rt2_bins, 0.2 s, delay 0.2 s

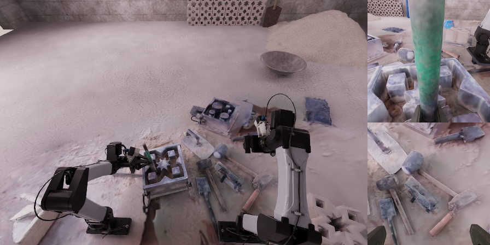R 276 -348 343, 46 3 -89, 3 -100 -2, 92. L 270 144 183, 9 -99 -9, -99 -10 6, 15. Camera -101 -61 922, 66 4 -75, 4 -100 -2

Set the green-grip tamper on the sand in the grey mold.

0 128 128 128 128 128 128 0 128 128 128 127 126 128 255
